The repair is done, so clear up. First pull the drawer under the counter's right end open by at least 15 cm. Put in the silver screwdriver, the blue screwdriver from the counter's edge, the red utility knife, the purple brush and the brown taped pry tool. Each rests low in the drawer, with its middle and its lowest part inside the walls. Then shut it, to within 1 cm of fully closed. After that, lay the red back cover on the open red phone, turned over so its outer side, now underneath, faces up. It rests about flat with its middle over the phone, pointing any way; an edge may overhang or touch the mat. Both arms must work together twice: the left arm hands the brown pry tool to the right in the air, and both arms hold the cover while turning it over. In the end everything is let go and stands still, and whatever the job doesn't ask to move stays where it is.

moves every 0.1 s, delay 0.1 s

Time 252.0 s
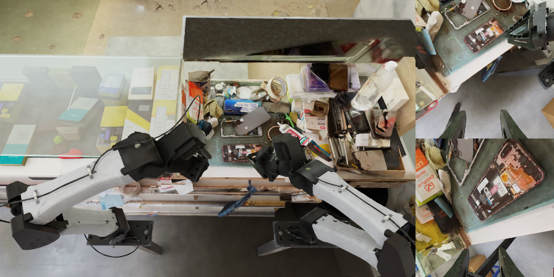C562 R534700335447572545550570449034 L497664318543585530579481442040

R465528484508519504500
R467530486509520503500
R470529490511521502500
R472527494512521502500
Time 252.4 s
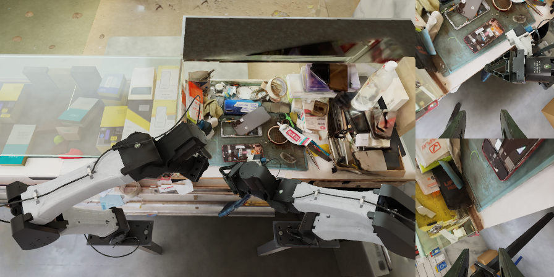C562 R507704323437558552538581455034 L497664318543585530579481442040

R473523497514520503500
R469515500516519505500
R465507505518520506500
R466507509519521506500
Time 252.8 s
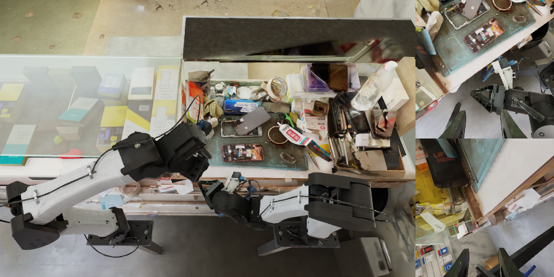C562 R492711316436548560529587461034 L497664318543585530579481442040

R470509513521524506500
R473511515522525506500
R476512518522528505500
R479513520523529503500
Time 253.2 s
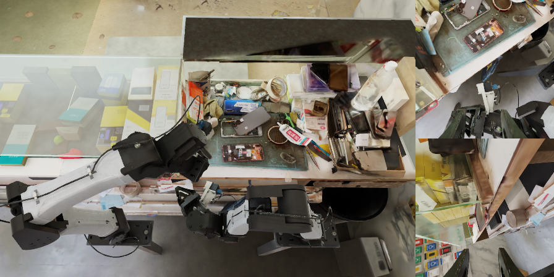C562 R472715314438528574511596472034 L497664318543585530579481442040

R484513520522529501500
R489515519520528498500
R499513516516525495500
R506512514512521492500
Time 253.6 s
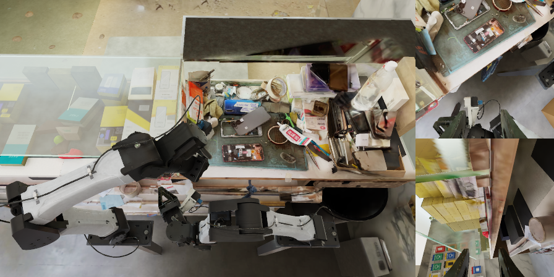C562 R457718316451505587492599490034 L497664318543585530579481442040

R514510511508517490500
R517508509504513490500
R518508508502511491500
R517507507501510493500
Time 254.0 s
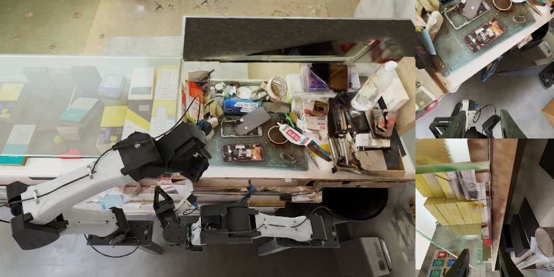C562 R455719317459499591492600498034 L497664318543585530579481442040

R516507507501509494500
R515507507501508494500
R514507506501507495500
R511507505500505496500
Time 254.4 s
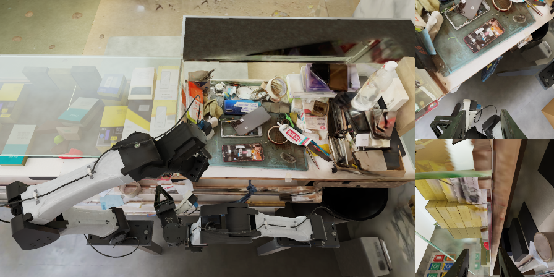C562 R457720318462499593495600499034 L497664318543585530579481442040

R508506504500504497500
R506504503
R504503502
R502502500
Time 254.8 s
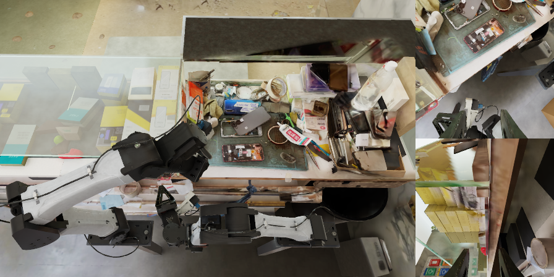C562 R459721318466499594497600500034 L497664318543585530579481442040

R501502500
R501502500
hold
hold
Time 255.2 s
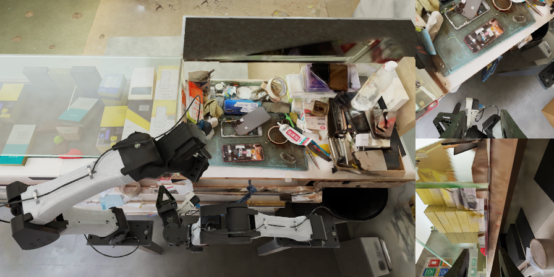C562 R459721318466500594498600500034 L497664318543585530579481442040

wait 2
R497501507
R494502514
R492501521
R489498525
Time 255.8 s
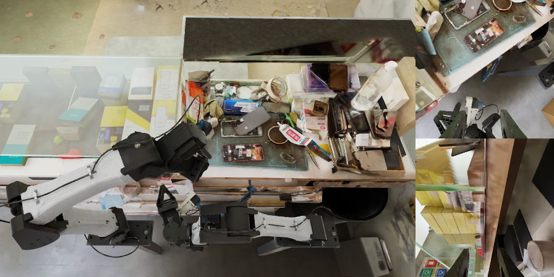C562 R460723320467501594500600500034 L497664318543585530579481442040

R486493522500498504500
R484491517500498505500
R486492510500497504500
R488492505500498504500
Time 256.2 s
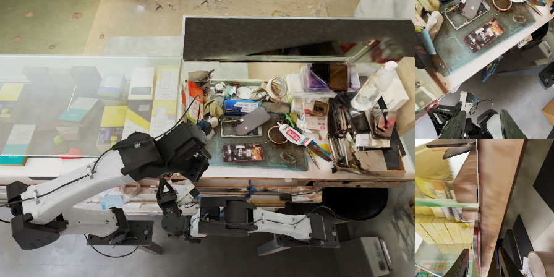C562 R459723327468501595501600499034 L497664318543585530579481442040

R490493503500498504500
R491492502501498505500
R491492502501499505500
R492492503500499504500
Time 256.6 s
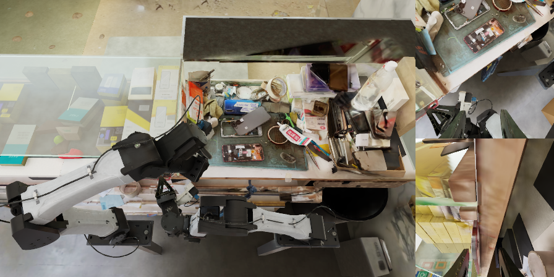C562 R458724327467501594501600499034 L497664318543585530579481442040

R494492503500499503500
R496494502
R497494501
R498495500
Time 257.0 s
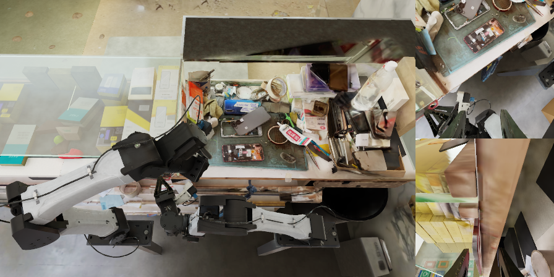C562 R456723328466500594499600500034 L497664318543585530579481442040

R499496500
R499496500
R499496500
R499496500
R499496500
R499496500
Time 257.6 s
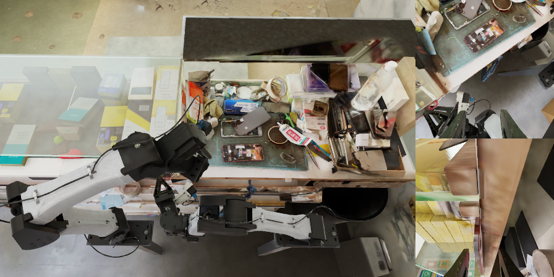C562 R456723328466500594499600499034 L497664318543585530579481442040

R499496500
R499496500
R500497500
R500497500
R500497500
R500496499
R499496498
R500496498
R500497498
R500497498
R500497498
R500497498
R500497498
R500497499
R501498500
R500498500
R500498500
R500498500
R500498500
R500498500
R500498500
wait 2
R500497500
R500495500
R500495500500500500465
R500497500500500500465
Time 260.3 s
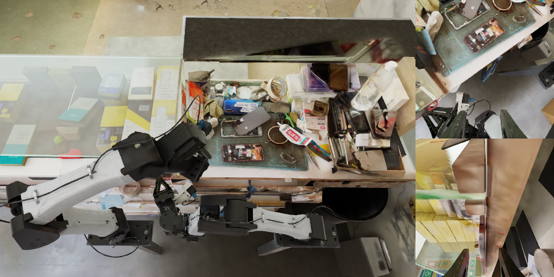C562 R455720327466500594497600499024 L497664318543585530579481442040

R503511500500500497488
R505520500500500495500
R505521499500500495500
R505521499500500495500
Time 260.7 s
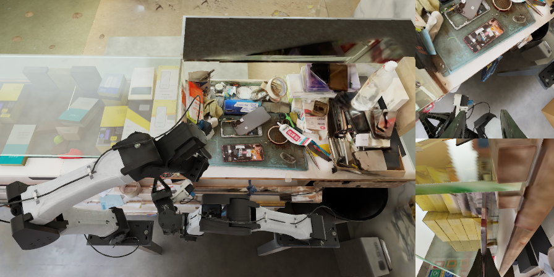C562 R454715327465498594493600500004 L497664318543585530579481442040

R505513491500500494497 L504501501498498496500
R505505482500500494497 L508502502495496492500
R505490468499501496497 L511504503493495489500
R503474454 L508509502490494489500
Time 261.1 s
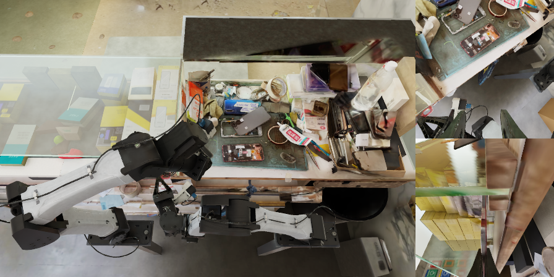C562 R456718325465500594498600500004 L500663319548582531578476442040

R513457457500499500497 L509509503487492486500
R525448467499497502497 L512506503484491481500
R540454484499495500497 L512504503482491478500
R546462494499492499497 L510504501480492478500
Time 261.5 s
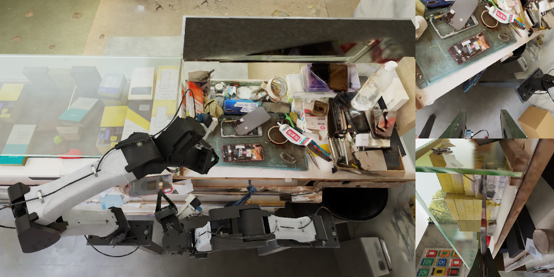C562 R462709311460502592504600500004 L505664323560575528576457451040

R549466497499489498497 L508502500479494478500
R548466496498486497497 L507500500479495477500
R546464496498485498497 L505499498479497477500
R544465496498484498497 L502498497479499477500
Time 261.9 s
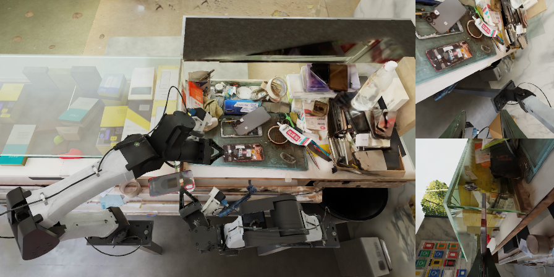C562 R481699311452505588512599500004 L509662327577560524564432465040

R539470497498485498497 L499498495479501478500
R535473497498485497497 L496497494479502478500
R529475497498485498497 L493497491480504479500
R525475498499484500497 L490497489480506481500
